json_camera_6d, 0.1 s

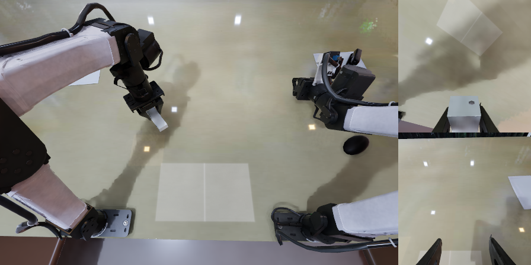R 372 -186 580, 2 -64 77, 100 2 -1, 55. L -147 -60 526, 10 51 85, 81 -54 23, 31. Camera 555, -1 -40 -91
{"right": {"position": [0.372, -0.186, 0.580], "rotation": [0.007, -0.766, -0.643, 1.000, 0.018, -0.010], "gripper": 0.055}, "left": {"position": [-0.147, -0.060, 0.526], "rotation": [-0.576, -0.672, 0.466, 0.812, -0.537, 0.229], "gripper": 0.031}}

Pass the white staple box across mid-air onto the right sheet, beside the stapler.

{"right": {"position": [0.328, -0.164, 0.565], "rotation": [-0.046, -0.764, -0.644, 0.996, -0.086, 0.030], "gripper": 0.056}, "left": {"position": [-0.106, -0.072, 0.528], "rotation": [-0.651, -0.621, 0.438, 0.753, -0.602, 0.266], "gripper": 0.021}}
